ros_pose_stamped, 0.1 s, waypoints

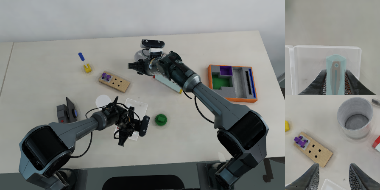R 404 -25 206, 47 31 -82, 8 -95 -31, 39. L 192 43 32, -5 -16 -99, -94 34 -1, 22. Camera 10 -5 860, 39 -1 -92, -5 -100 -1
right_pose: {position: {x: 0.4045, y: -0.0251, z: 0.2058}, orientation: {x: -0.955, y: 0.001, z: -0.247, w: 0.164}}
right_gripper: {position: 0.0389}
left_pose: {position: {x: 0.1923, y: 0.0431, z: 0.0317}, orientation: {x: 0.570, y: -0.817, z: 0.052, w: 0.066}}
left_gripper: {position: 0.0225}

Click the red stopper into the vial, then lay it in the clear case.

right_pose: {position: {x: 0.4043, y: -0.0250, z: 0.2056}, orientation: {x: -0.955, y: -0.001, z: -0.248, w: 0.162}}
right_gripper: {position: 0.0395}
left_pose: {position: {x: 0.1889, y: 0.0442, z: 0.0220}, orientation: {x: 0.572, y: -0.816, z: 0.044, w: 0.073}}
left_gripper: {position: 0.0000}
